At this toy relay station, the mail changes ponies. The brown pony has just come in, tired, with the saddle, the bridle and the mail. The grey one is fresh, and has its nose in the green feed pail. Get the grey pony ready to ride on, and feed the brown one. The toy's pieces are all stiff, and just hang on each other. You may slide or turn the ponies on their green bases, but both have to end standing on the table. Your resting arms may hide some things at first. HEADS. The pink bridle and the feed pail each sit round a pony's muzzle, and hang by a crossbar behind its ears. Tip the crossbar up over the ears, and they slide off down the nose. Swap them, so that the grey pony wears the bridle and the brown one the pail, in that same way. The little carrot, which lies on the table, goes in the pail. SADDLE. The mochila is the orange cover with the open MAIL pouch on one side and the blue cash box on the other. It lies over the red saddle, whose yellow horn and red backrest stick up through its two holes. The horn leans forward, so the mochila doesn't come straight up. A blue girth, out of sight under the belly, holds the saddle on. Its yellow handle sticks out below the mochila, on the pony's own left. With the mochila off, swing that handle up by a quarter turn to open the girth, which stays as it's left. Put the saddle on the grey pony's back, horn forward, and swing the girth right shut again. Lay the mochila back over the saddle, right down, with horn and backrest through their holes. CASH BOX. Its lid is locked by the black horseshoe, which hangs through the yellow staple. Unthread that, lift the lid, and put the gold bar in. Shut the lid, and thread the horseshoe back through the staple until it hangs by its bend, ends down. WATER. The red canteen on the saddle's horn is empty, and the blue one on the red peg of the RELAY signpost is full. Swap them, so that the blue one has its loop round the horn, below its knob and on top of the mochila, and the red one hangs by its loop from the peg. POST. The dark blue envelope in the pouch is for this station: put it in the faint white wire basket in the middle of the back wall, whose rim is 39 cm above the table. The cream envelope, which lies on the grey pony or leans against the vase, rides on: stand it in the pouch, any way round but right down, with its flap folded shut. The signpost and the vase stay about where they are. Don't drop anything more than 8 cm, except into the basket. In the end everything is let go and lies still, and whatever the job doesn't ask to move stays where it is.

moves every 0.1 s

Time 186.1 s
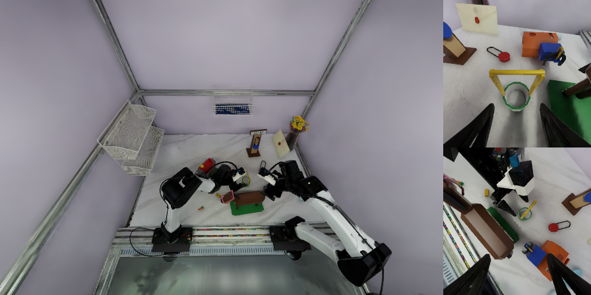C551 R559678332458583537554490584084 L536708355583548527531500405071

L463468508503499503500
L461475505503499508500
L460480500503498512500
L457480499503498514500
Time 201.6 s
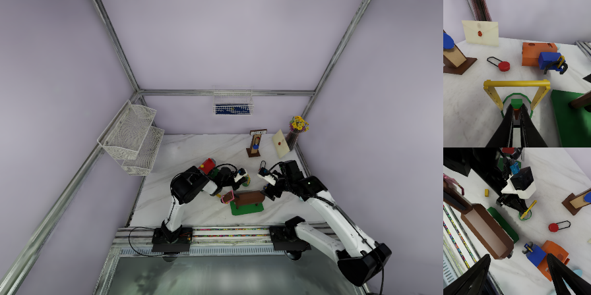C551 R559678332458583537554490584084 L543710356589536528530500405011

hold
hold
L501501500501499501514
L500501500501499501511
L500501501501499500508
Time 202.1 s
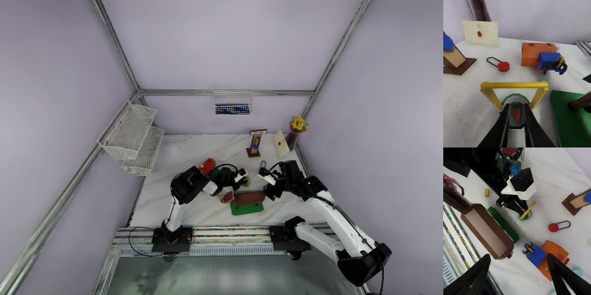C551 R559678332458583537554490584084 L543710356589536528530501405021

L499501502
hold
hold
hold
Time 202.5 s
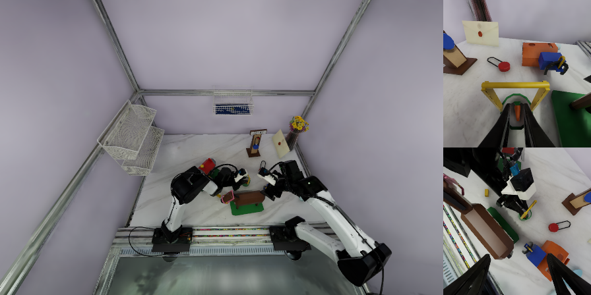C551 R559678332458583537554490584084 L543710356589536529530501405021

hold
hold
hold
L493498497
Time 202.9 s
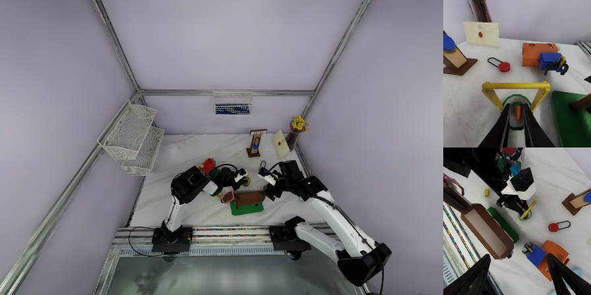C551 R559678332458583537554490584084 L543710356589535529530501405021

L486496495
L473492490499501501500
L463484489
L470482491
